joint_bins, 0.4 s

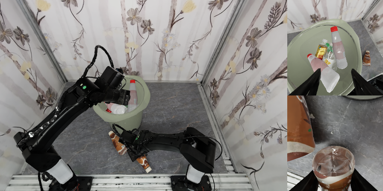R joints 64 98 58 -42 6 31, 149 -29 29, 14 7 -99, 54 -84 2, 57. L joints -44 95 115 -72 -10 -25, 315 48 334, 58 -27 -77, -31 -94 10, 69. Camera -128 -40 869, 64 -3 -77, -1 -100 2

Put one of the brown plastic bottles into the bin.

142 91 162 75 145 136 45 128 127 127 129 129 129 198
